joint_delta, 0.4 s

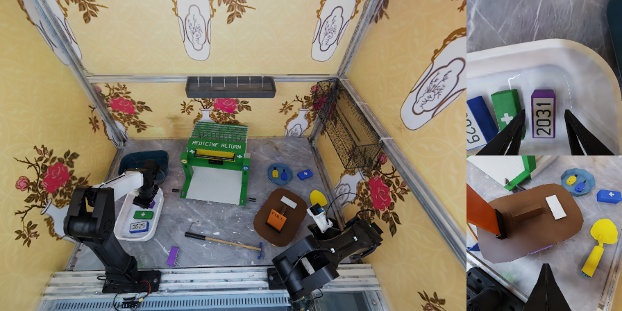R joints -67 62 41 -76 -41 -101, 149 -375 121, 57 34 -75, 52 -86 0, 0. L joints -6 102 62 -47 -20 -82, 319 326 36, 8 32 -94, 97 -24 0, 57. Camera -130 -64 895, 64 -2 -77, -2 -100 1

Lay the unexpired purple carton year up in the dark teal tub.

L503501488515499498499
